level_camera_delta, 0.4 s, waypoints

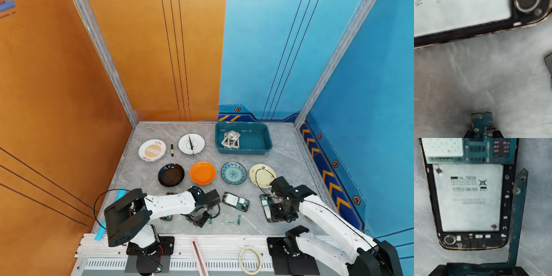R 327 826 231, 1 100 -2, 100 -1 7, 46. L -44 861 229, -2 100 -1, 81 1 -58, 14. Camera 874, 0 76 65, 100 0 0

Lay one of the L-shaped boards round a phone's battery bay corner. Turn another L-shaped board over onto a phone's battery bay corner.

R500520497501503501494 L500500500500500500493
